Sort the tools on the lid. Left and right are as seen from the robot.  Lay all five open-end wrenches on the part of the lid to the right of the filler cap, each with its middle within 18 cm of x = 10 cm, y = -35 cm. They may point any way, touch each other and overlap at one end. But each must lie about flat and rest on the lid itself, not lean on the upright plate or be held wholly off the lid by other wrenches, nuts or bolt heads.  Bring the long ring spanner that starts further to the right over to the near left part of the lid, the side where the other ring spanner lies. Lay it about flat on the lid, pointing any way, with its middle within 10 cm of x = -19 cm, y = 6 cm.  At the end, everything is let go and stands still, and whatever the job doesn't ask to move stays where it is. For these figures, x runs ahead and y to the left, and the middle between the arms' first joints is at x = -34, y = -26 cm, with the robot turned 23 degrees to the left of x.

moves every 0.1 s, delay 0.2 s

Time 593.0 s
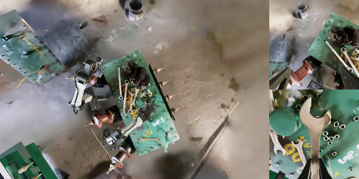C587 R515978219506599510596497474014 L417921314528586543583501444094

R544512462503501504490
R528519475504499504490
R517524487504498503490
R508523498505497501490
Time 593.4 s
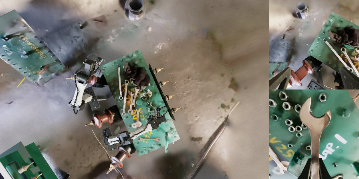C587 R532986204505600508594498466014 L417921314528586543583501444094

R504522505506496500490
R502519507506496500490
R503516507506497500490
R503512507506497500490
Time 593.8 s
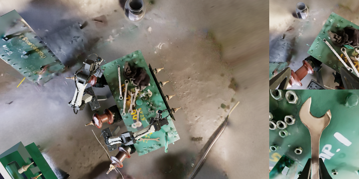C587 R533995201502600507594500467014 L417921314528586543583501444094

R502508507506498500490
R501506506505498500490
R501504506505498500490
R499503504504498501490
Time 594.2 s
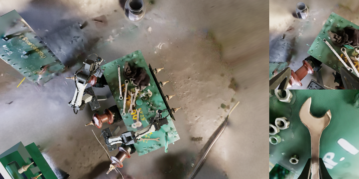C587 R534999202504600508594499467014 L417921314528586543583501444094

R498502502504498502490
R497501502503498503490
R496501501503498503490
R496501502503498503490
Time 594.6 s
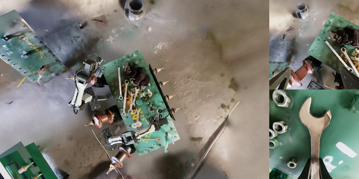C587 R534999202505599510594498467014 L417921314528586543583501444094

R496501502503498503490
R496501502502498503490
R497500502502498502490
R498499501
R498500501
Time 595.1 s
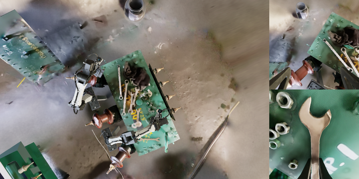C587 R534999203504599511595499469014 L417921314528586543583501444094

R498500501
hold
R499495501501500501514
R499490501501501501514
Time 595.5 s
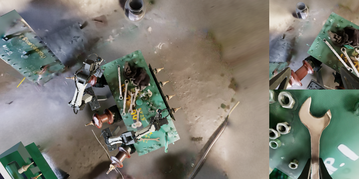C587 R534999203504599512595500470014 L417921314528586543583501444094

R499474500501501501512
R501458498
R494444502
R484436505
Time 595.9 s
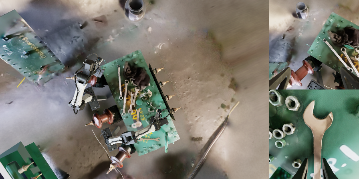C587 R534996205502599514595502470027 L417921314528586543583501444094

R461441515
R445441526498501497500
R429452538502497495500
R421468540505494495500
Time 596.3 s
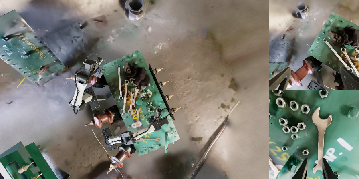C587 R527986209500599514596504471027 L417921314528586543583501444094

R425484540509492494500
R434492544513492491500
R443495548516492490500
R448495550517493489500
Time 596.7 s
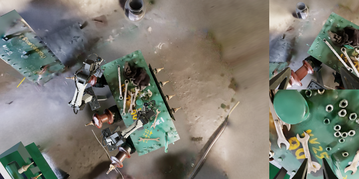C587 R497983220494599515598509484027 L417921314528586543583501444094

R462498545516496489500
R472502539515499490500
R490504529512502491500
R503504521511504491500
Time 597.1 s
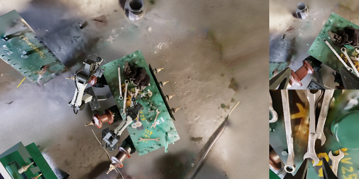C587 R477990231493597523600508496027 L417921314528586543583501444094

R511496517510504491500
R511492513508504493500
R509489511506503493500
R508489509505503494500
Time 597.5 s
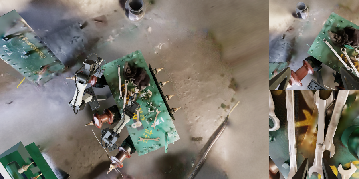C587 R476993234496596528600506496027 L417921314528586543583501444094

R507489507504503494500
R507489507504503495500
R506490506503502495500
R505491504503502495500
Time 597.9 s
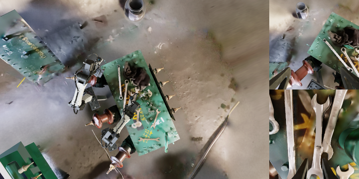C587 R477993235497595529600505495027 L417921314528586543583501444094

R504492502502501496500
R504494500501501497500
R503497499
R502500498
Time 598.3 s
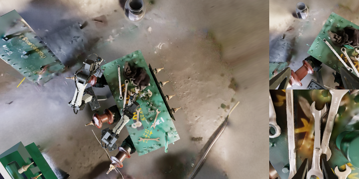C587 R477991237499594533600503494027 L417921314528586543583501444094

R502501499
R501500499
hold
hold
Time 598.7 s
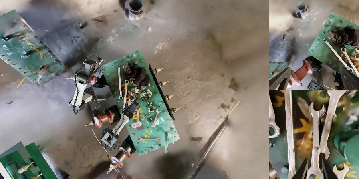C587 R478991237501595532600502494027 L417921314528586543583501444094

R500506500500501500500
R500513500500502500500
R500516500
R499518500
R500517501
R499519501
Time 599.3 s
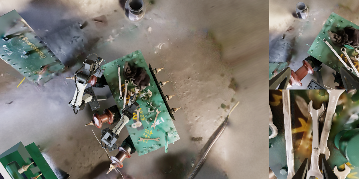C587 R478992236502594533600501492027 L417921314528586543583501444094

R499519501
R498520500497500502500
R498521499497500502500
R497522498497500502500
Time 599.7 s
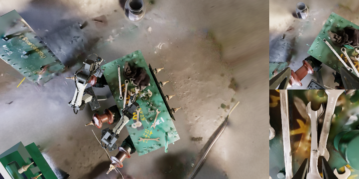C587 R479993237503594535600500492027 L417921314528586543583501444094

R496520498497500502500
R496518498497500502500
R497516498497500502500
R496516498497500503500
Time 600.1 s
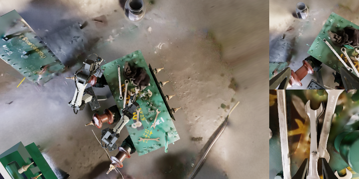C587 R479995237504594535600499492027 L417921314528586543583501444094

R496516497496500503500
R496516497496500503500
R496514498497500502500
R498507499
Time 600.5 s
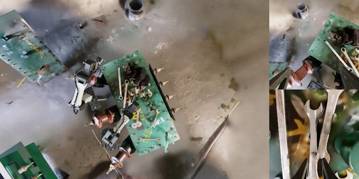C587 R478997237502594533600500491027 L417921314528586543583501444094

R499503500
R499503499
R499504499
R498506499
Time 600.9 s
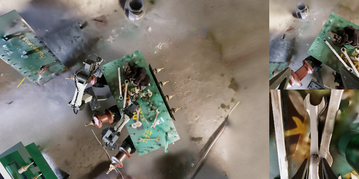C587 R478998237503595532600500491027 L417921314528586543583501444094

R498506499
R498506499
R498506498
R498506498
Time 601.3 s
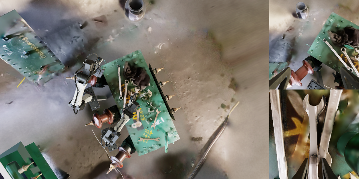C587 R479998237503594533600500491027 L417921314528586543583501444094

R498506498
R498506498
R498506498
R498506498
R498506498499500502473
R498506498499500501473
R495506496498499503483
R495506496498499503483
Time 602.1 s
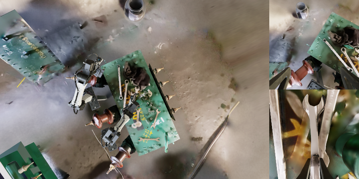C587 R479998237504594533600499491017 L417921314528586543583501444094

R495506496498499503483
R495486496498499503490
R495466496498499503490
R496442494498497502490
R498419493500495501490
R501411484503493499490
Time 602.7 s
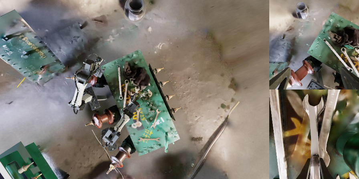C587 R478997236501596529600501491017 L417921314528586543583501444094

R503414472504491499490
R502441449502489501490
R501464433501488502490
R499487423501486503490
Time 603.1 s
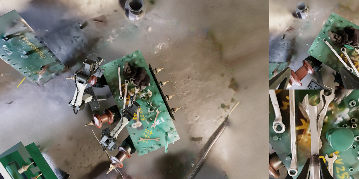C587 R481976231503595531600498496017 L417921314528586543583501444094

R495502418502484503490
R494513427503485502490
R495518438505487500490
R495520460507488498490
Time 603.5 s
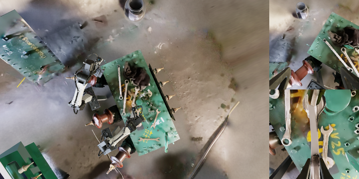C587 R484981204497596527600503500017 L417921314528586543583501444094

R499520478509490496490
R505516496510491494490
R508513506510493494490
R509511509509495495490
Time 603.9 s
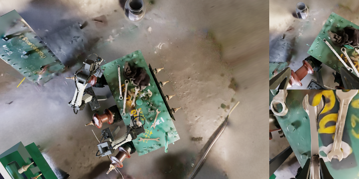C587 R480992190492596525600507506017 L417921314528586543583501444094

R506511508508497496490
R505506507507498497490
R505503507507498498490
R504503504504499499490
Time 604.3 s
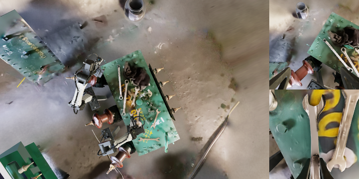C587 R482998192495596529600503509017 L417921314528586543583501444094

R502504501503499499490
hold
R500500498
R500499497
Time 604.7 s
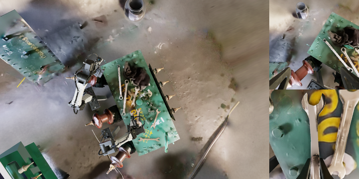C587 R482999193496595532600501510017 L417921314528586543583501444094

R500499497
R500499497
R500499497
R500499497
R500499497
R500495497500499500516
R500490497500499500516
R497479502500499500514
R495468508
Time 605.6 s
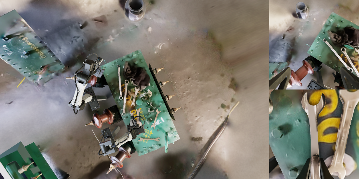C587 R482999193495595532600501510031 L417921314528586543583501444094

R497459529500501499500
R499453550499502499500
R503456568495509499521
R504463574489516501521
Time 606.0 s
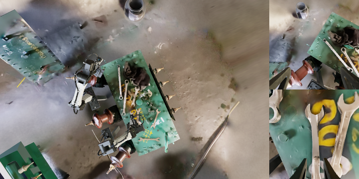C587 R482993202496595532599499513031 L417921314528586543583501444094

R505475574483524504511
R507480570479528504500
R508482566478530504500
R508483563477530503500
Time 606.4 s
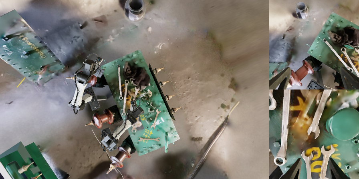C587 R485985233500597524600499504052 L417921314528586543583501444094

R505491551479526504500
R502499538480522505500
R497512513482516505500
R496521498485511504500
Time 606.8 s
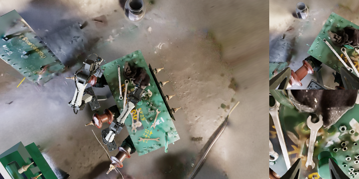C587 R490984262502599512598500483052 L417921314528586543583501444094

R493524482487507504500
R496522484492504502500
R499517488495502501500
R502515493
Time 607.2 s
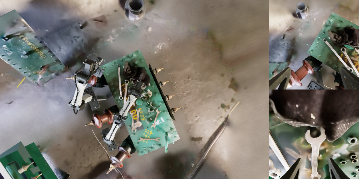C587 R488994264498600501597502474052 L417921314528586543583501444094

R505506500
R505506500
R505504498
R504504498
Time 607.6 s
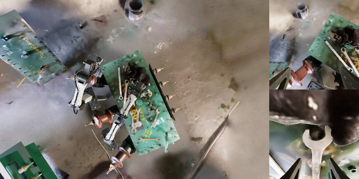C587 R487999262497600499597502474052 L417921314528586543583501444094

R504502496
R503502496
R503502496
R503502496
R503502496
R503502496
R503502496
R503502496
R503502496499501499460
R503502496499501499460
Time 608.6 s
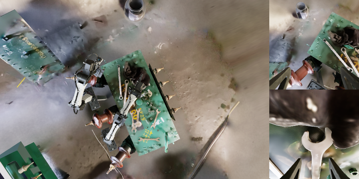C587 R488999262498600499596502474052 L417921314528586543583501444094

R501502495499500501466
R499498495499500501482
R499499495499500501482
R499499495499500501482
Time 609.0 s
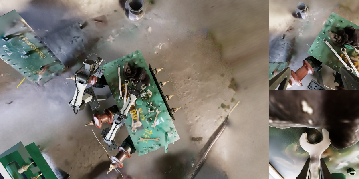C587 R489999263500600500596500473018 L417921314528586543583501444094

R491489491
R482480486
R480458486
R481436489
R490417489500502500490
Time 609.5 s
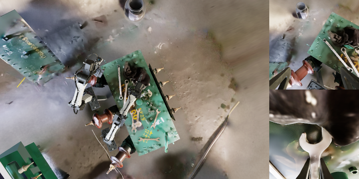C587 R486999261499600499596500473018 L417921314528586543583501444094

R498400486502504500490
R507406466502511500490
R511421443499517501490
R518443417496527503490
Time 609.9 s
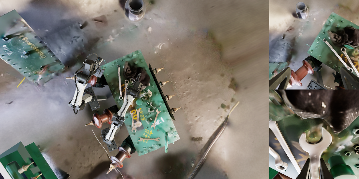C587 R485982263501600502596499472018 L417921314528586543583501444094

R526456406498534503490
R530469405500539501490
R534477414503541498490
R536482422505542495490
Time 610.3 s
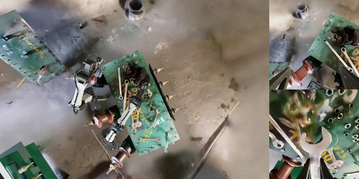C587 R491974235495600494583500444018 L417921314528586543583501444094

R537485424505543494490
R537486423505542494490
R537485422505541493490
R536488422504537493490
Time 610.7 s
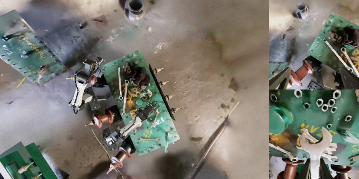C587 R502976208493600495551499414018 L417921314528586543583501444094

R534491422503533493490
R531501430503522494490
R527509437503513494490
R519518458502504495490
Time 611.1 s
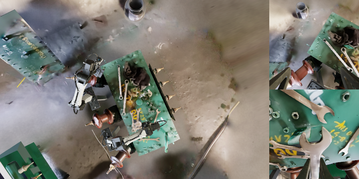C587 R513980182494600498514499401018 L417921314528586543583501444094

R513526474502499496490
R509528489501496497490
R506528496501496497490
R506521498501497497490
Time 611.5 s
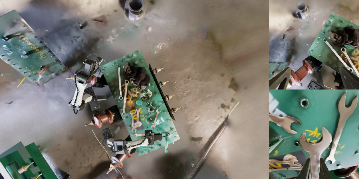C587 R516990171496600499508500400018 L417921314528586543583501444094

R507514498501498497490
R507508498501498497490
R505507498
R502504497
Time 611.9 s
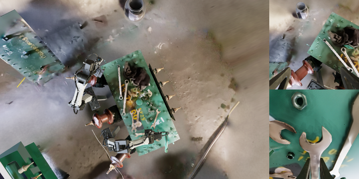C587 R517998171498600499509500400018 L417921314528586543583501444094

R502503497
R501500497
R500498497
R499498497
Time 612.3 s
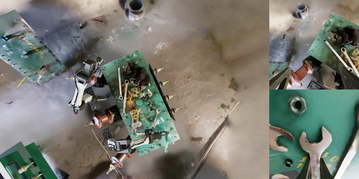C587 R518999171499600500509500400018 L417921314528586543583501444094

R498498497
R498498496
R498498496
R498498497
R499498498
R500498498
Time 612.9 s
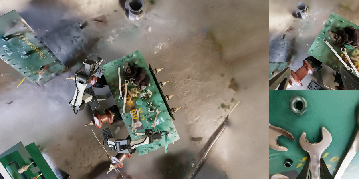C587 R518999171499600500510500401018 L417921314528586543583501444094

R500498498
R500498498
R500498499
R500498499
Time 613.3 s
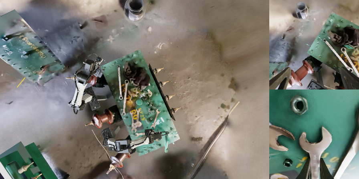C587 R518999171499600500511500401018 L417921314528586543583501444094

R500493499500501500514
R500488499500501500512
R498479498500501500510
R496470498
R492449499501500495500
R491428500501500488500
